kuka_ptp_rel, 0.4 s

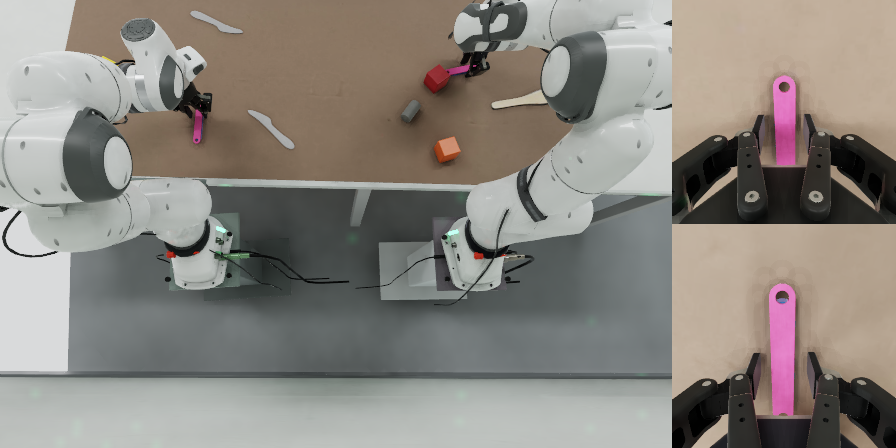R joints -4 7 6 -136 0 143 79, 504 -389 19, 0 1 -100, -97 -23 0, 45. L joints 1 -22 -5 -167 -5 147 4, 338 411 23, 0 -1 -100, -2 -100 1, 41. Camera -216 12 1028, 22 -1 -97, 1 -100 1

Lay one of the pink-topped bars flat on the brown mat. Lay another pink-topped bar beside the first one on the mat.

R: PTP_REL {A1 0.56, A2 -0.01, A3 -0.53, A4 -0.05, A5 0.06, A6 0.04, A7 -0.04}
R: GRIP(44.4)
L: PTP_REL {A1 0.01, A2 0.15, A3 0.03, A4 0.08, A5 0.05, A6 0.06, A7 -0.05}
L: GRIP(40.8)
